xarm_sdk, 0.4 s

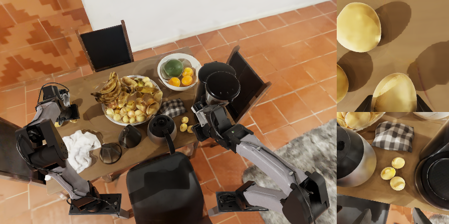R 285 -131 151, 55 33 -77, 51 -86 -1, 53. L 402 471 60, 38 8 -92, 24 -97 1, 48. Camera -103 4 934, 51 -1 -86, -2 -100 0
right.set_servo_cartesian([285.4, -131.0, 151.4, -179.5, -39.6, 30.0])
right.set_gripper_position(491)
left.set_servo_cartesian([401.9, 470.8, 59.6, 179.1, -23.0, 14.0])
left.set_gripper_position(443)

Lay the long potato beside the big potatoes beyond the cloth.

right.set_servo_cartesian([285.4, -131.0, 151.4, -179.4, -39.6, 30.1])
right.set_gripper_position(492)
left.set_servo_cartesian([412.4, 479.4, 46.6, 179.9, -24.9, 14.3])
left.set_gripper_position(41)
